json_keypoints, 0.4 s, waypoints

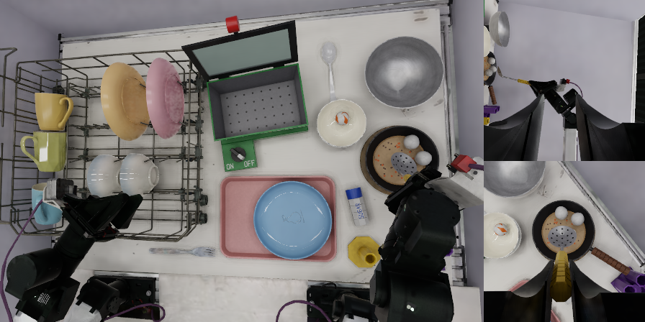R 295 -405 252, 65 -44 -62, -60 -80 -5, 16. L 269 112 339, 80 -60 2, 7 12 99, 33. Camera 288 -206 876, 8 19 -98, 0 -98 -19
{"right": {"points": [217.6, -351.8, 326.7, 305.8, -390.5, 252.7, 284.3, -419.3, 251.1]}, "left": {"points": [172.9, 184.6, 336.8, 270.7, 115.7, 364.9, 266.8, 109.1, 312.5]}}

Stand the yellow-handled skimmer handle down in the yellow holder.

{"right": {"points": [219.4, -322.0, 341.5, 308.9, -344.2, 264.1, 298.1, -360.2, 258.8]}, "left": {"points": [188.8, 135.9, 338.6, 297.9, 89.5, 382.2, 293.7, 73.8, 305.5]}}
